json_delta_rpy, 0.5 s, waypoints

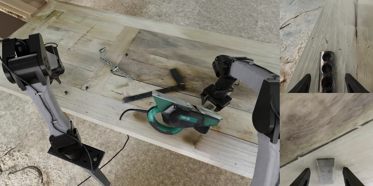R 380 -148 14, -11 5 -99, -54 -84 2, 57. L 228 657 26, -17 76 -63, 97 22 1, 62. Camera -118 -1 705, 55 20 -81, 34 -94 0

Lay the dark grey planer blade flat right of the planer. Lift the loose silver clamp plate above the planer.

{"right": {"position": {"x": 1.1, "y": -0.1, "z": -5.2}, "rotation": {"roll": 0.3, "pitch": -0.5, "yaw": 1.0}, "grip": 0.61}, "left": {"position": {"x": -1.7, "y": -2.4, "z": -14.3}, "rotation": {"roll": -2.0, "pitch": 0.3, "yaw": -0.5}, "grip": 0.68}}
